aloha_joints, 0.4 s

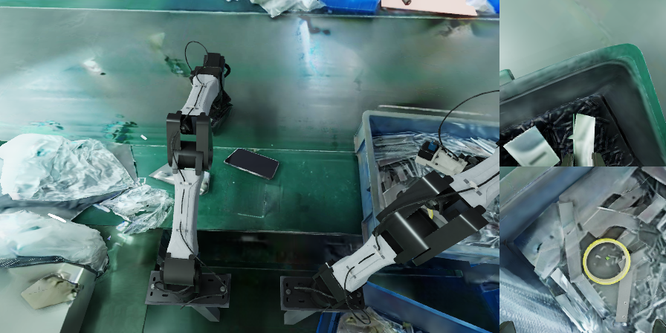R joints -58 102 103 -90 -13 -107, 204 -422 210, 20 13 -97, 75 -65 7, 92. L joints -3 149 136 -57 -7 -43, 582 163 41, 35 10 -93, 64 -75 15, 14. Camera -132 13 835, 52 2 -85, 4 -100 0
[-0.051, 2.603, 2.372, -0.990, -0.121, -0.759, 0.15, -1.014, 1.788, 1.794, -1.578, -0.235, -1.873, 1.00]

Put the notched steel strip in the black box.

[-0.050, 2.618, 2.357, -0.959, -0.129, -0.755, 0.31, -1.014, 1.788, 1.794, -1.578, -0.235, -1.873, 1.00]
